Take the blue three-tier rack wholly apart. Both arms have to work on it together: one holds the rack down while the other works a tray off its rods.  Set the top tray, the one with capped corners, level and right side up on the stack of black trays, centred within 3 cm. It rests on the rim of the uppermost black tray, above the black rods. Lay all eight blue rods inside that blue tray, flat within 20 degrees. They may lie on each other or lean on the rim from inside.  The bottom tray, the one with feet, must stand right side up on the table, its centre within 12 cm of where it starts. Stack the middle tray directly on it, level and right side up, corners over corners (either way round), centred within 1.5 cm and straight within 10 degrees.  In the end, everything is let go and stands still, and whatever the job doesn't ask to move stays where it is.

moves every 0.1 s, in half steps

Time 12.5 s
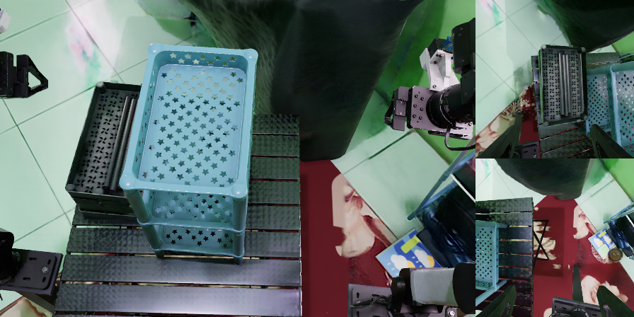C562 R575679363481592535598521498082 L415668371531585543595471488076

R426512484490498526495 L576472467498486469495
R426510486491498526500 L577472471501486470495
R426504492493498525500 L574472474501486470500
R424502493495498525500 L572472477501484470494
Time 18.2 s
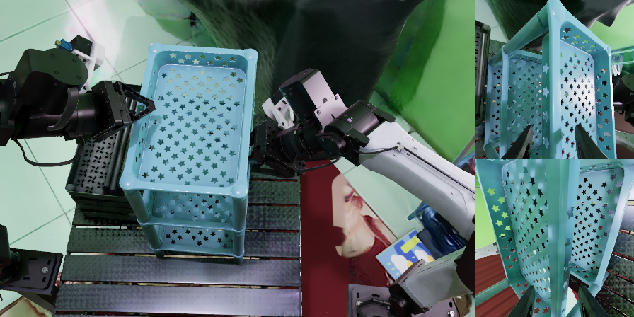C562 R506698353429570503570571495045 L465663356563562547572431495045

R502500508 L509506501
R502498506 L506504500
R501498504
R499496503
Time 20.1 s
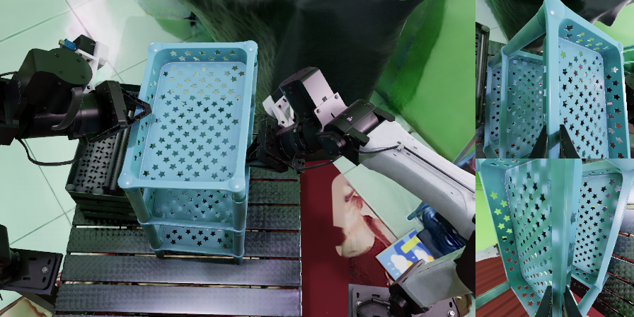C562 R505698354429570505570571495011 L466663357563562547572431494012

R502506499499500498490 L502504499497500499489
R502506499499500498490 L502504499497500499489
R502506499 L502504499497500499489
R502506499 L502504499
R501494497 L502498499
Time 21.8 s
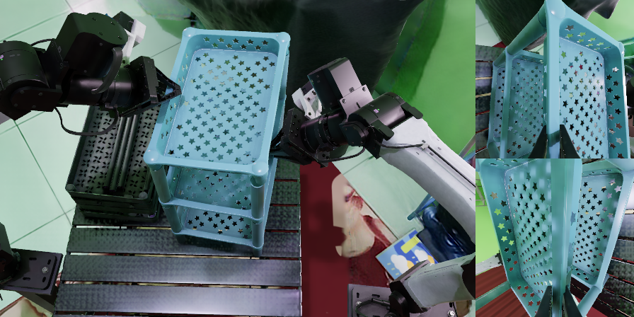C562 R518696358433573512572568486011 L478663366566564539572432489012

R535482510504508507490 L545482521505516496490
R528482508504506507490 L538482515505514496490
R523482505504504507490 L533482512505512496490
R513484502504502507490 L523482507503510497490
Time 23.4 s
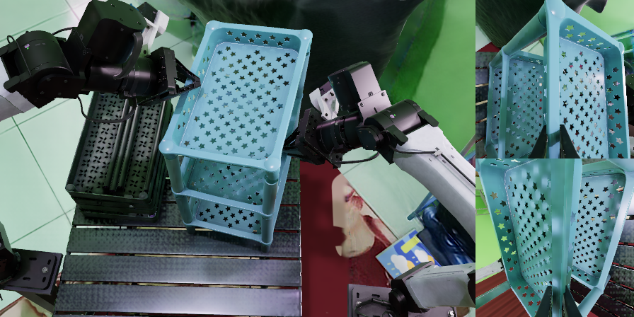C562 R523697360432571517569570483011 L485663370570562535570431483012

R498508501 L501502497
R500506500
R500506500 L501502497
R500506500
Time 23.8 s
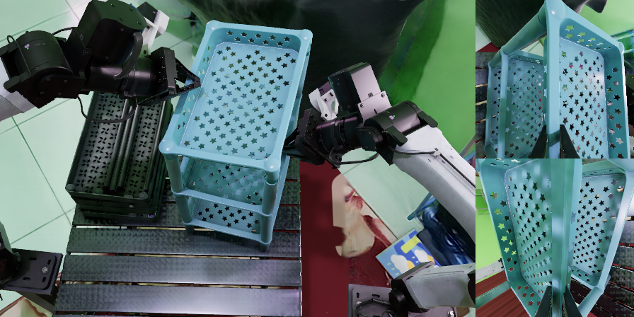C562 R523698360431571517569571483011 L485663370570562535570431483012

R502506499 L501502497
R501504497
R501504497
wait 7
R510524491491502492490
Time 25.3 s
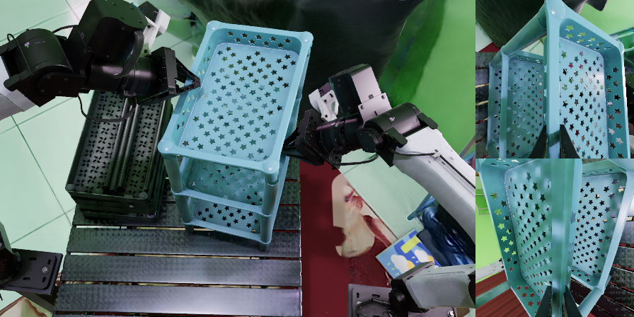C562 R523698360431570517568572484011 L485663370569564534571432482012

R538588467469506470490 L499450498
R540594466467506469490 L497444499
R540592466467506469490 L497440497502498493490
R539592464467506469490 L495444497504498492490
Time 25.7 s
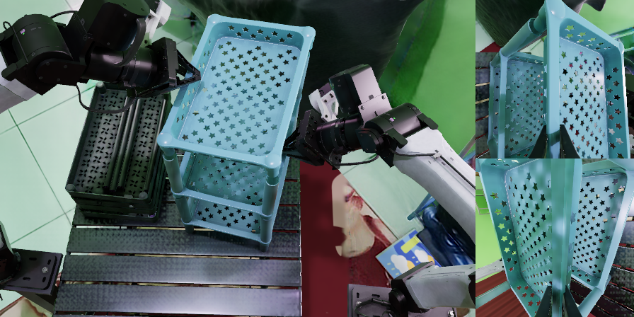C562 R523698360430570517568572484011 L485658370568565534572433483012

R539590464469506468490 L495452497502498493490
R539590464469506468490 L496460499502498493490
R540590466467506469490 L496460501502498493490
R540590466467506469490 L496458501502498493490
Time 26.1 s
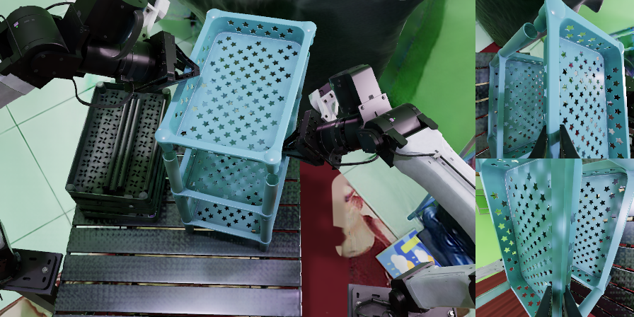C562 R523698360430570517568572484011 L485655370568565533572433483012

R539590464469506468490 L497456499504498492490
R541588464469506468490 L497462499504498492490
R541588464469506468490 L496470499504498492490
R540590466467506469490 L496472501502496493490
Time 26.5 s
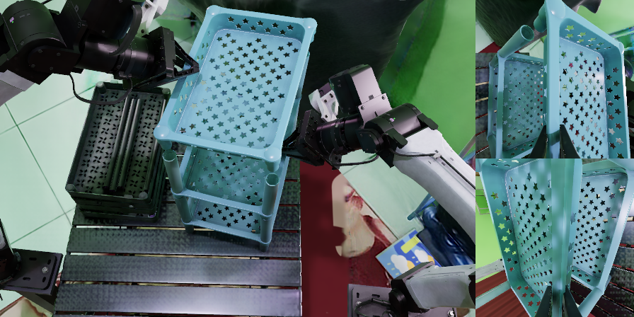C562 R523698360430570517568572484011 L485653370568565533573433483012

R542590466467506469490 L499472503504496492490
R541590464467506469490 L499472503503496491490
R541588464469506468490 L497472503503496491490
R541588464469506468490 L499472503503498491490
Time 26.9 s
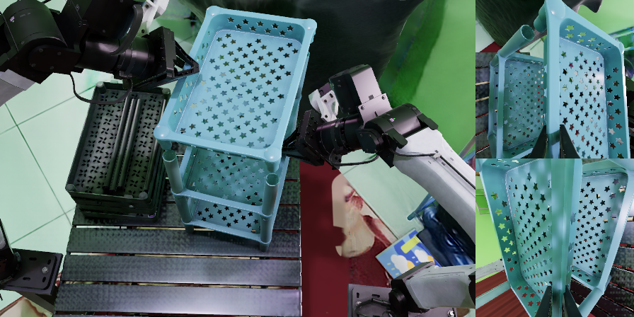C562 R523698360430570517568572484011 L485654370568566533573434483012

R542590466467506469490 L498472501503498491490
R542592466467506469490 L500476500504498492490
R540592466467506469490 L500482500503498495490
R541590464467506469490 L498486501
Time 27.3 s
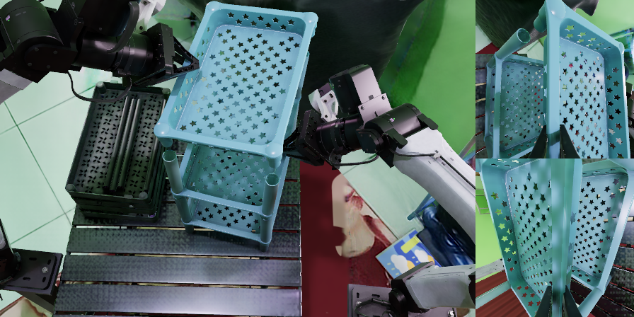C562 R523698360430570517568572484011 L485651370569563534571432483012

R542590466467506469490 L498490501
R541588464469506468490
R542590466467506469490
R542588466469506468490
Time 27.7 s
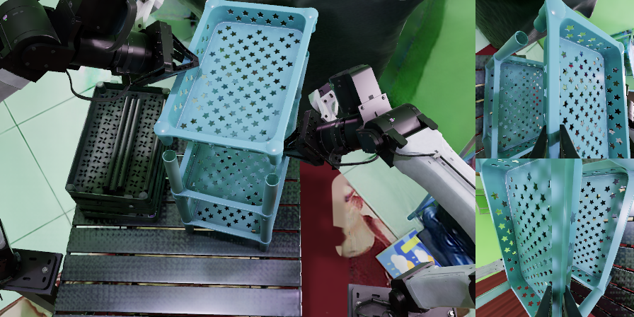C562 R523698360430569517568572484011 L485650370570563535571431483012

R542590466467506469490
R541588464469506468490
R542590466467506469490
R542590466467506469490
R542590466466506467490 L471504507500502500490
R541588464469506468490 L442508516501504502490
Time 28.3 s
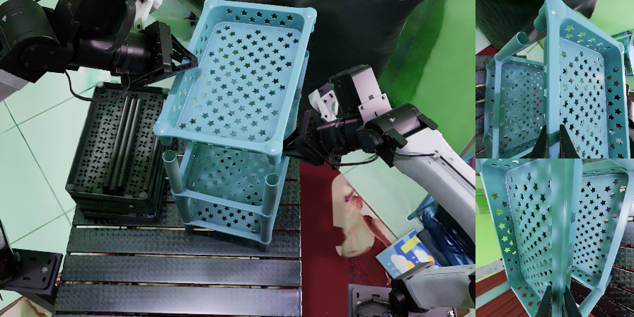C562 R523698360430569517568572484011 L484651370569563535571432483012

R542588466469506468490 L419510522501508502490
R542588466469506468490 L412506528503508501490
R542590466466506467490 L419510524503512501490
R541590464467506469490 L429518521501516504490
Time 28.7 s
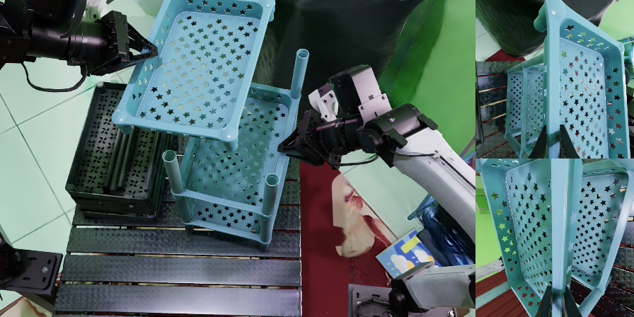C562 R523698360430569517568572484011 L469650375568563537571432484012

R541588464469506468490 L431526520499518504490
R541586464469506468490 L429528521499518504490
R542590466466506467490 L427530515497520505490
R542590466466508467490 L426526511497520505490
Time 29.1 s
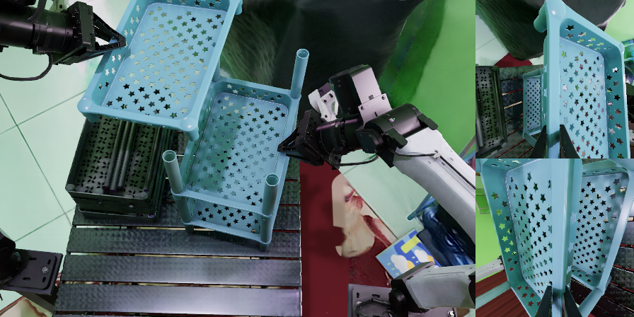C562 R523698360430569517568572484011 L456652381568563537572433481012

R542588466467506469490 L425526507496520506490
R541586464469506468490 L426530505494522506490
R541588464469506468490 L426538505494522506490
R542588466469506468490 L427544502493522504490
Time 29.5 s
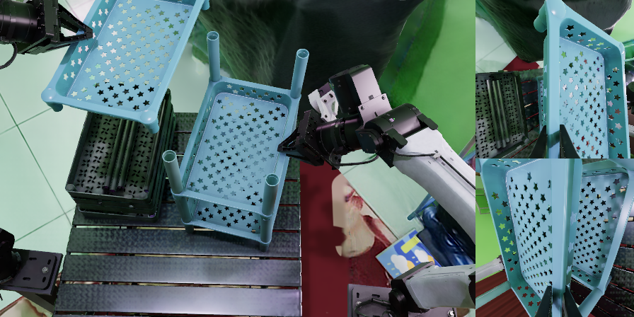C562 R523698360430569517568572484011 L440654387567564537573436478012

R542590466466508467490 L439544499490522503490
R542590466466506467490 L449556493492524502490
R542588466467506469490 L458568493492524501490
R541588464469506468490 L470568491490522501490
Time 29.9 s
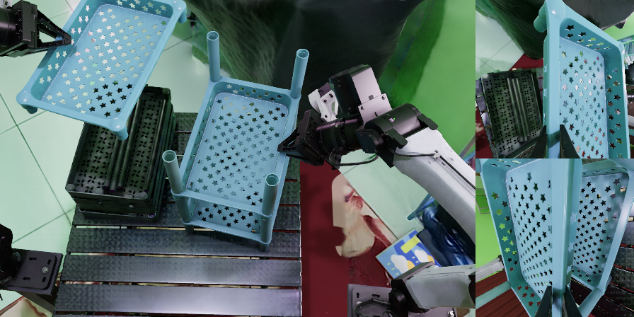C562 R523698360430569517568572484011 L430660389567566534574438475012

R541586464469506468490 L480570492493520498490
R542588466469508468490 L493574490497520497490
R542590466466508467490 L495582491496516495490
R542590466466508467490 L497580497499514496490
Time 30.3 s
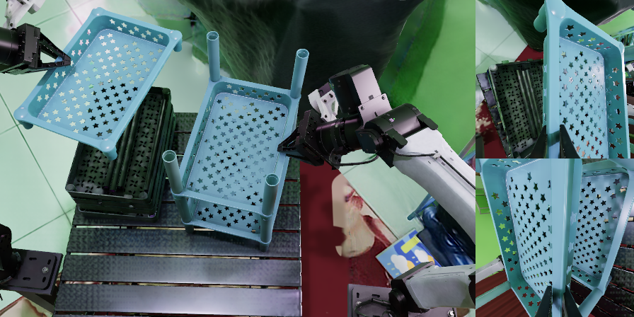C562 R523698360430569517568572484011 L426675388566569527575439473012

R542590466466506467490 L500578500503514495490
R542588466467506469490 L501580502503514495490
R541588464469508468490 L501584502503512495490
R541586464469506468490 L501584504502512493490
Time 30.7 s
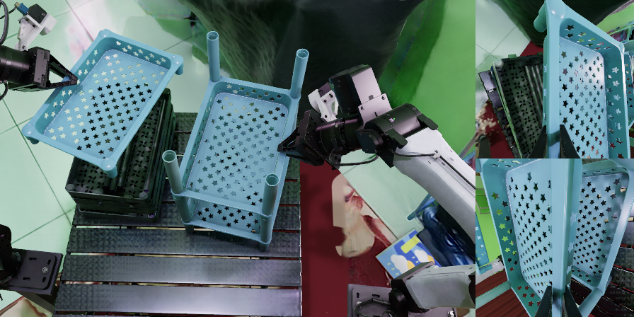C562 R523698360430569517568572484011 L425689388566571525575441469012

R542588466466508467490 L501584502502512493490
R542592466466508467490 L501582502502512493490
R542588466466506467490 L503576501503512495490
R541588464469506468490 L504566501500512494490
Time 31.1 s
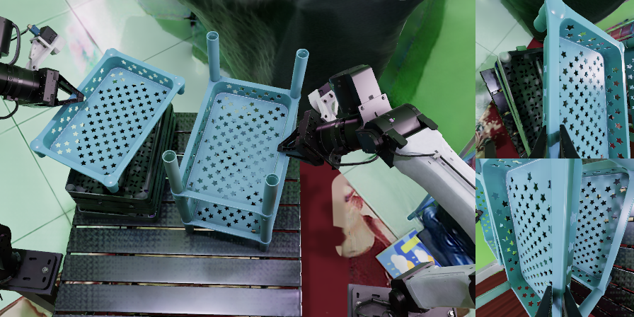C562 R523698360430569517568572485011 L424702389566571524574443466012

R541588464467506469490 L504556501500512494490
R543586463469508468490 L504552499498510494490
R542590466466508467490 L504550494494510496490
R542590466466508467490 L504540492492508494490
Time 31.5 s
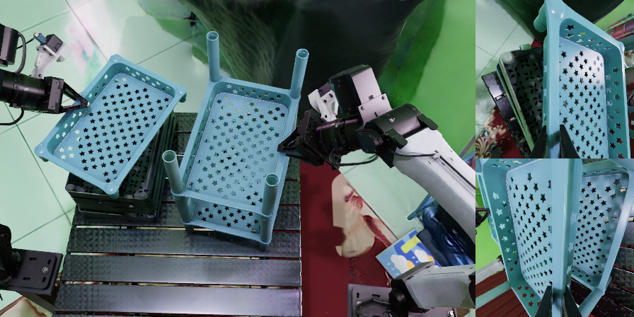C562 R523698360430569517567572485011 L424708390566571525574445461012

R542592466466508467490 L504536492490508495490
R543588465466508467490 L505536490490508495490
R541588464466506467490 L504538486487508494490
R542590466466506467490 L503540484487506494490
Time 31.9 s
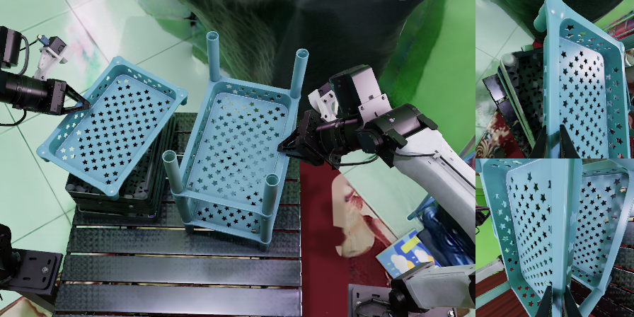C562 R523698360430569517567572485011 L424711391566571525573446459012

R543588463469508468490 L503540484487506494490
R543586463469508468490 L503538484487506494490
R543588463466506467490 L504532486487506494490
R542592466466508467490 L504526486486506494490
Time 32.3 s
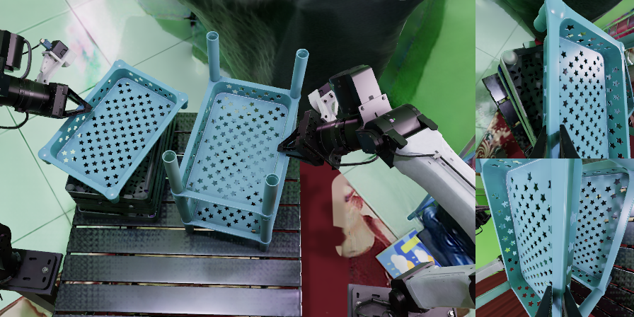C562 R523698360430569517567572485011 L424713391566571524573446458012

R542590466466506467490 L503522484486506494490
R542588466468506466490 L503522482486504494490
R542590466466508467490 L503518482486504494490
R543586463469508468490 L503518482486504494490
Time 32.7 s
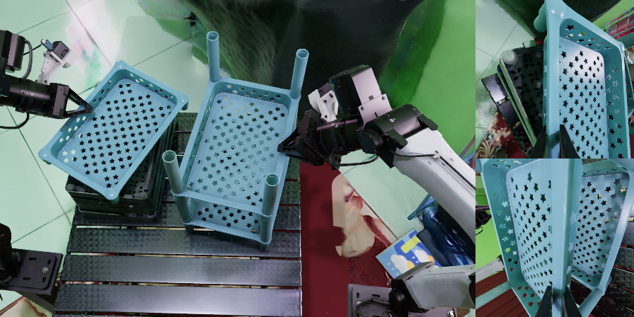C562 R523698360430569517567572485011 L424714391566571523573446458012

R543586463469506468490 L503518482487504494490
R542588466466506467490 L501514485490502495490
R542592466466508467490 L502508487492502496490
R542590466466508467490 L503504491
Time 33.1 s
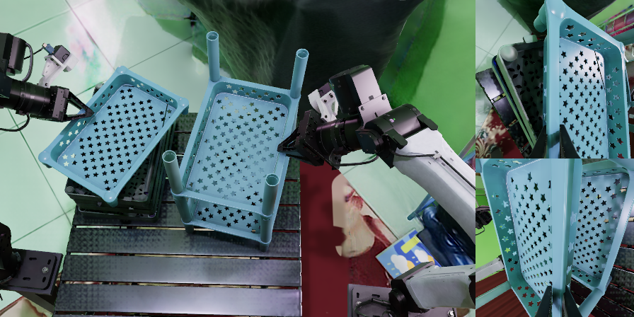C562 R523698360430569517567572485011 L425716389568570519571442459012

R543586463468506466490 L502502493
R542590466466506467490
R543588465466508467490
R543586463466508467490
R543586463468506466490
R543588463468506466490 L499498503501500502525
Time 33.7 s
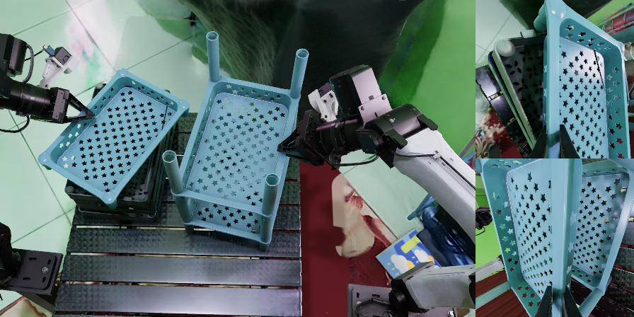C562 R523698360430569517567572485011 L425716388569570518570441460014

R542588466466508467490 L496496501501500502525
R543588465466508467490 L480478498501500502525
R543588465466508467490 L462460493503500501506
R543586463468506466490 L448442494503500501508
